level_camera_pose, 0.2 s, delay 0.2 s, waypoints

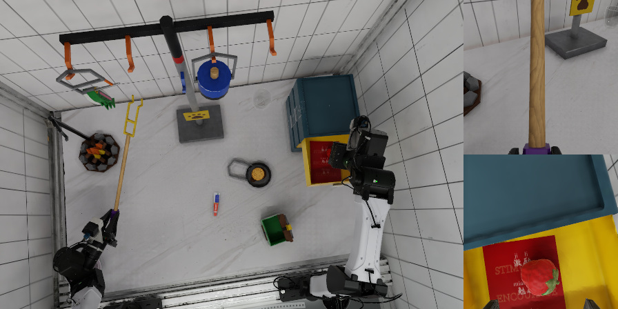R 337 900 188, 7 88 47, 99 1 -16, 60. L -382 1029 -1, 37 27 89, 93 -2 -38, 20. Camera 1164, 0 98 19, 100 0 0
R584725297507588547599501484060 L404757250537527589593498462020

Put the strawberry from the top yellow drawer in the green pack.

R584725297506588548599501484060 L405757250537527589592498462009
